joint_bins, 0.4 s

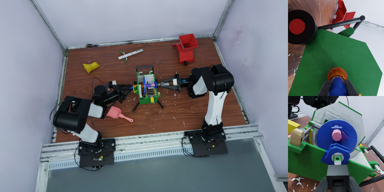R joints 7 117 32 83 -82 -28, 295 -99 109, 2 100 -2, 90 -1 44, 24. L joints -17 90 15 62 43 -97, 285 99 120, 49 -86 -15, 30 0 95, 18. Camera -199 45 936, 46 -2 -89, -9 -100 -2

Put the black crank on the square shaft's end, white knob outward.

129 135 130 147 127 141 1 128 128 128 128 128 128 0
